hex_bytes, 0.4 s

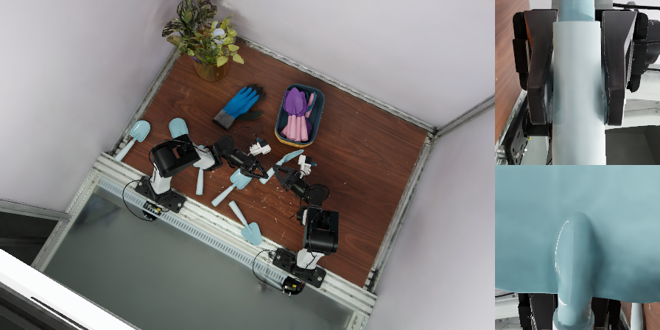R 108 1335 296, -77 2 64, 0 100 -2, 20. L 66 1334 266, 82 1 -57, 1 -100 1, 24. Camera 1482, 0 97 23, 100 0 0

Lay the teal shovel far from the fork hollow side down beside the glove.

81481A7FD7EF80D816CEA800800800800800800D09
